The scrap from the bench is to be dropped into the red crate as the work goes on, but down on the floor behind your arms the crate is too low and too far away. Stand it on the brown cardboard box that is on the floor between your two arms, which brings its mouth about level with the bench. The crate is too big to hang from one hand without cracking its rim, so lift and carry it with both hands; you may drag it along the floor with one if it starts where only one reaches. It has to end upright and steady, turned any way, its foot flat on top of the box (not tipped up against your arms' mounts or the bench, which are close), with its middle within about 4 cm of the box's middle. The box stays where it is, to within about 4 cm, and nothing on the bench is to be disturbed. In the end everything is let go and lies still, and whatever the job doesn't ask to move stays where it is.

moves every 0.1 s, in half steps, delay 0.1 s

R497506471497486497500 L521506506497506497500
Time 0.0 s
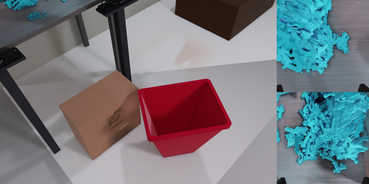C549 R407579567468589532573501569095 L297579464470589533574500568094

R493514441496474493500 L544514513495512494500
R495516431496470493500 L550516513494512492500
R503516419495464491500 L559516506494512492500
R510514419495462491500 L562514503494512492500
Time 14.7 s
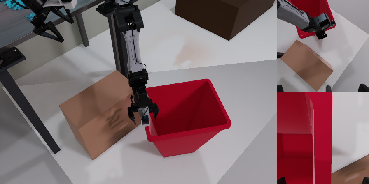C549 R496740407513594470402509484095 L437610412554584495484505401094

R500518497
R501516494
R502514493
R502512496
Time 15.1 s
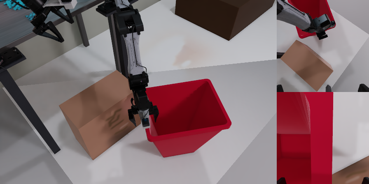C549 R497743406513595471402509484095 L437610412554584495484505401094

R501508502
R500504503
hold
hold
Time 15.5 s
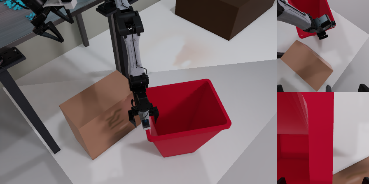C549 R497744405513595471402509484095 L437610412554584495484505401094

hold
R498502501498500501460
R498502501498502501460
R498502501498502501460
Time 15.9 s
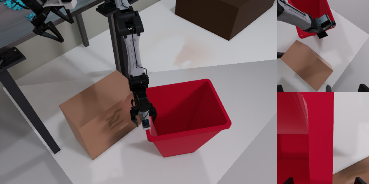C549 R497744405513595471402509484066 L437610412554584495484505401094

R498502501498502501460
R496502501498500501460
R492502499498502501470
R492502499498502501470
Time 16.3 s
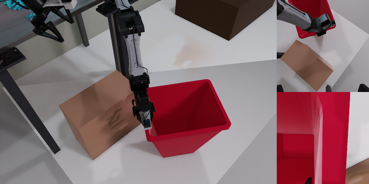C549 R498744406515595471402510484031 L437610412554584495484505401094

R492502499498502501470
R492502499
R492502499
R481504505498510501490
R471506511498518501490
R463508518500526503490
R452510524503532503490
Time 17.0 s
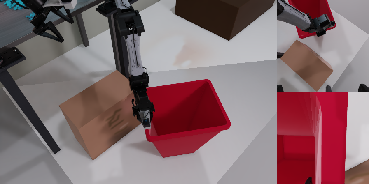C549 R498744406515594469402511485031 L437610412554584495484505401094

R448510528505536503490
R446510532507538505490
R447510536507540505490
R445508537508542506490
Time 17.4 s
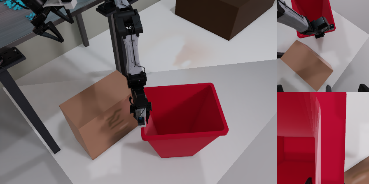C549 R494744408513593466401513497031 L437610412554584495484505401094

R452508532509534508490
R454508533509532508490
R454506533509530508490
R451506535510530510490
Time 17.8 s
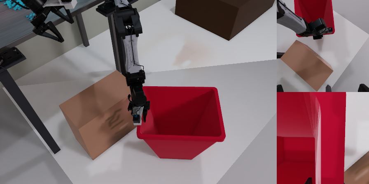C549 R492744410510593464401514509031 L437610412554584495484505401094

R456506529510526510490
R456504526510524510490
R456504529510524510490
R454504533510526510490
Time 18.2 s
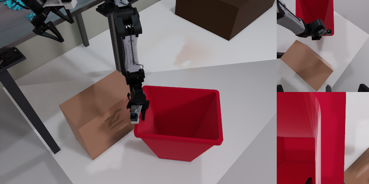C549 R490745412508593463402515516031 L437610412554584495484505401094

R453502531510528510490
R455502527510524510490
R459502523512520511490
R461502519512516511490
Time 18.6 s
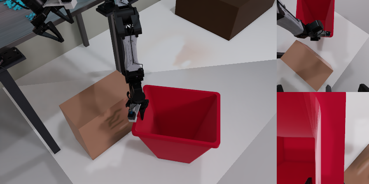C549 R489745414507593463404516522031 L437610412554584495484505401094

R463502518512514511490
R463500518512514511490
R463500518512514511490
R466502518512512511490
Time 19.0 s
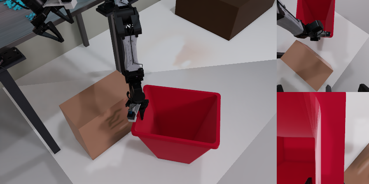C549 R488745414506593463404516523031 L437610412554584495484505401094

R467500517510510512490
R472500516510506512490
R474502516509504511490
R479504515508502509490
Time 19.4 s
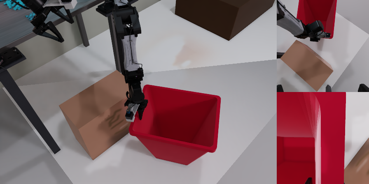C549 R486744414503593464405514528031 L437610412554584495484505401094

R487506516507500505490
R494506515505498503490
R499508514504498502490
R500508513
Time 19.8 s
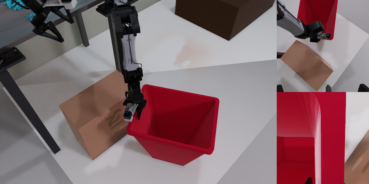C549 R484744415500594465405511529031 L437610412554584495484505401094

R500508513
R500508513
R499508511
R499508511
R499508511
R499508511
R499506511
R499508511
R500506510
R501506507
R500506510
R491506523504510502490
R482506535504520502490
R478504542503530500490
R473504546503538500490
R473504546500544500490
R500500500500500500490
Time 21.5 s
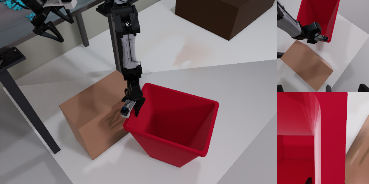C549 R482744420497594466409511539031 L437610412554584495484505401094

R500500500500500500490
R510500484500492500490
R510502490
R509502492
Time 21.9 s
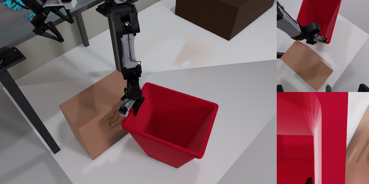C549 R480744421494594467410509542031 L437610412554584495484505401094

R509504492
R509502492
R507502496499500498490
R506504501499504498490
R501504507499510498490
R497506513499514498490
R494506524500522497490
R490506526497530497490
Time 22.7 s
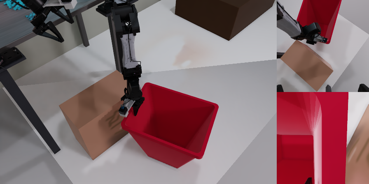C549 R480744421494595468410509543031 L437610412554584495484505401094

R487504531497534497490
R487504534499536498490
R488504536499536498490
R490502535500534500490
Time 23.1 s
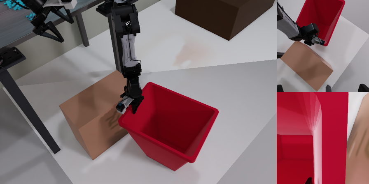C549 R479744425491594468417511555031 L437610412554584495484505401094

R492502528500526500490
R493502526500524500490
R495502525500522500490
R496502527500522500490
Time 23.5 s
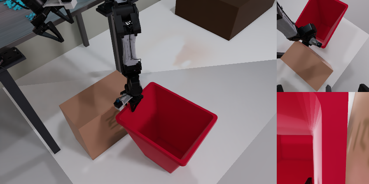C549 R477745429488594469424511564031 L437610412554584495484505401094

R499502521502518499490
R499502521502518499490
R501502523500518497490
R502502524500518497490
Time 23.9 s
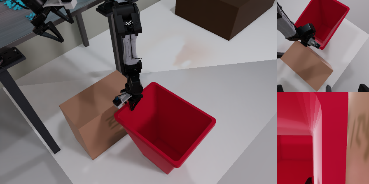C549 R476745431485594470428510569031 L437610412554584495484505401094

R504502520500514497490
R506502513500510497490
R509502508500506497490
R511502507
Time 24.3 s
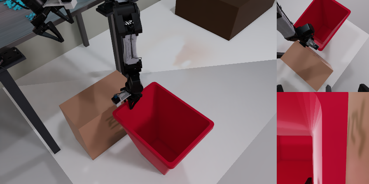C549 R475745433483594471432510573031 L437610412554584495484505401094

R511502507
R511502507
R509502505
R511502504
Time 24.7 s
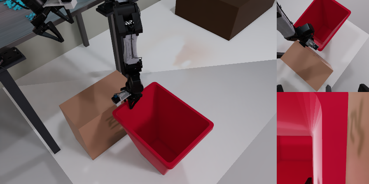C549 R475744433482594472433509574031 L437610412554584495484505401094

R511502501
R510502500
R510502500501498494490
R510502500501496494490
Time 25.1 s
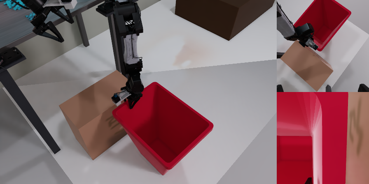C549 R475744433481594472434509575031 L437610412554584495484505401094

R510502500501496494490
R510502500501496494490
R510502500501496494490
R510502500501498494490
R510502500
R510502500501498494538
R510502500501498494538
R509502498499498496531
R509496477492498496500
R507494474490498498500
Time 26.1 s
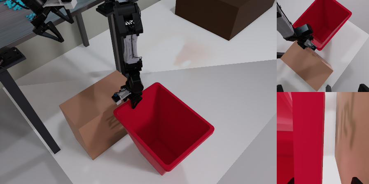C549 R475746438482596477434506575068 L437610412554584495484505402094

R505494472490500498500
R505494472490500498500
R511466463487500497500 L509528498500504500500
R519440453486500499500 L519556495500510500500
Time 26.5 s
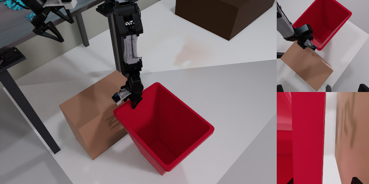C549 R476746438483596477434506575068 L437610412554584495483505402094

R522424448485500497500 L525572492500512500500
R518410443485502497500 L535580489500514500500
R517412452486502499500 L542576488499516496500
R518416459486502499500 L548576489498516491500
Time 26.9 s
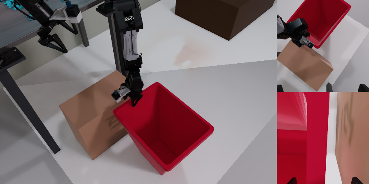C549 R476740438483596476434507575068 L438622411550587493478505403094

R516434463487502500500 L539552494498512491500
R519440469489496499524 L542550494498512488500
R518442472488490502524 L546554496498514488500
R518440475488488502513 L543564496498514491500
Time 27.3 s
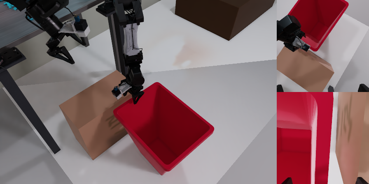C549 R477734439484596476433507574085 L442632409550586489472504404094

R530440467486476501500 L540578495499514496500
R538440461484466500500 L543576493499516493500
R538444455483468498500 L540558495498514491500
R549446452483464498500 L540560495498514491500
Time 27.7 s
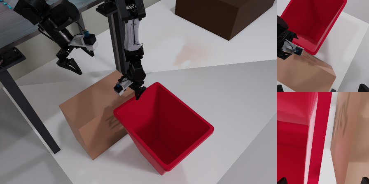C549 R479730442485596477425504566092 L447645408548587486465504406094

R557444450480460498500 L540564495498514491500
R554448450480464498500 L536558496498512491500
R563446448480462498500 L535566495499514493500
R569446443479460497500 L540566495498514491500
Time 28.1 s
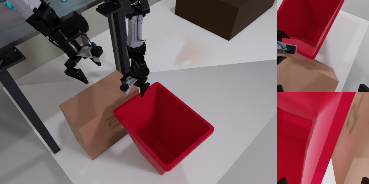C549 R484728443488596474414503551092 L451656407547587483459504409094

R565448446481466495500 L536558496498512491500
R573448444481464495500 L540560495498512491500
R581448444481462495500 L550556495498514488500
R576452445483466496500 L551546496497512487500
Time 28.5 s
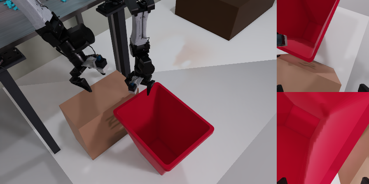C549 R491726442493595471406503535092 L453668406545587480454503411094

R585450440482462494500 L547556497497514490500
R592452439482460494500 L545562494498514491500
R582454445483466496500 L542554494496514493500
R590456449483464496500 L538560492496514493500
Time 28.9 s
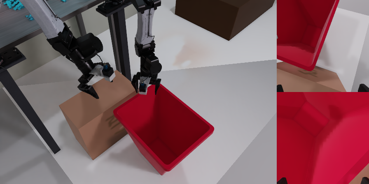C549 R500724439498595468401504517092 L458678405545586477449504414094

R594458451486462496500 L536566493498516494500
R583460452486466496500 L535556495498512494500
R588462453486464496500 L532566494498514494500
R592468460487460497500 L529570494496514495500
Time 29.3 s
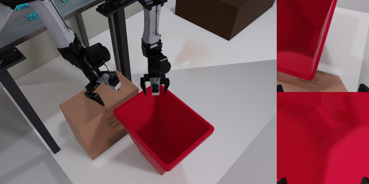C549 R511723436504594466400504499092 L462688404544586474443504418094

R580472465489466496500 L529562494496512495500
R585478468489462496500 L525570495497514497500
R585488477493460498500 L523574494497514497500
R570492481494466499500 L523562494497512497500
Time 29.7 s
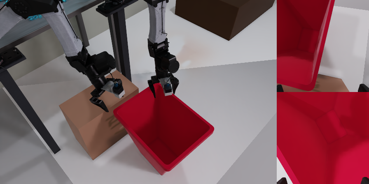C549 R522721432511593464402504481092 L466698402543585471439504421094

R574498486494462499500 L518570493497514497500
R576502489496458501500 L516576492497516500500
R564502489494466499500 L516564492496514498500
R565500488494464499500 L508570491497514500500
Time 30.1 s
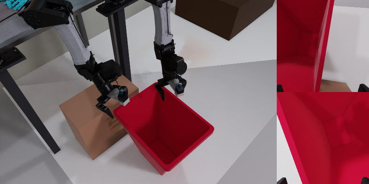C549 R531722429516592465407502463092 L471708401543585468434505425094

R561498489494466499500 L501566492497512503500
R561498486496466498500 L505568491497512503500
R551494489495474497500 L496554493497510503500
R543494493495476497500 L488548492497510505500
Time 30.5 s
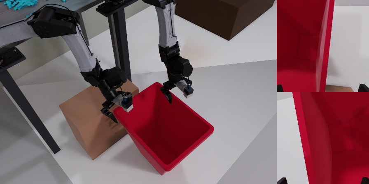C549 R538724428520592467414501449092 L474716400543584466430507429094

R539496494495480497500 L486544493497510505500
R539496491496480495500 L491546492497508505500
R539492491496482495500 L486546493498508507500
R538490489496484495500 L481544493496508508500
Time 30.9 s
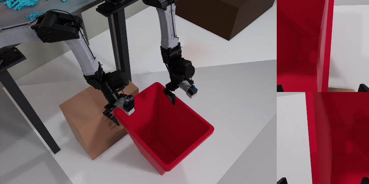C549 R541725428522593469419500441092 L476720399542583465428507431094

R536490491495486494500 L479542494496506508500
R535492492495486494500 L481540493496506508500
R533492493496486495500 L481540493498506507500
R532490492496488495500 L481536493498506507500
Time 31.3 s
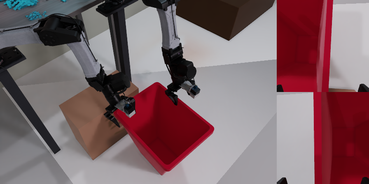C549 R543726428523593470423499437092 L476723399541584464427507432094

R531486490495492494500 L478530495498506507500
R528486490495494494500 L479526497496504508500
R525488492495496494500 L479524497495504507500
R525486490495496494500 L479524497495502507500
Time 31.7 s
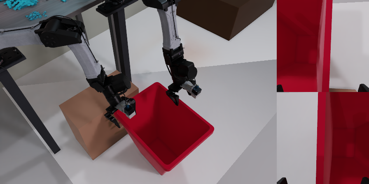C549 R544726428524593471425499434092 L476724398541584464426507433094

R525486490496498493500 L478524495497502505500
R522486489496498493500 L479522497498502507500
R516490492496498495500 L489512499
R508494494
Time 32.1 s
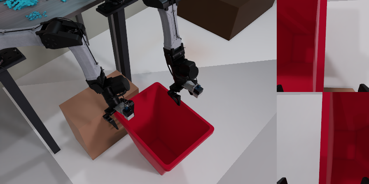C549 R546725428526592471425500433092 L474727398538585463426504433094

R508494494 L504496499
R505494493 L504496499
R503496495
R503496495
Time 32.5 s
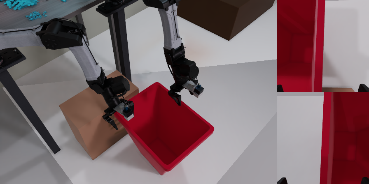C549 R547725427526592470426500433092 L474727398538585462425504434094

R502496496
hold
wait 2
R504526492500504500500 L506524495500502500500
R510554484501506502500 L512550490500504500500
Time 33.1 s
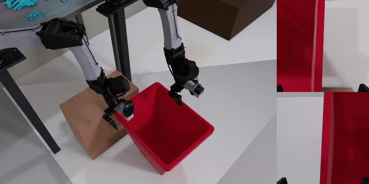C549 R547725427527591470426500433092 L474727398538585462425504434094

R507574484504508505500 L510568487500506503500
R491570505508508509500 L488564489501506507500
R485564513509510511500 L483554486500504510500
R491552505508508509500 L493540482499504506500
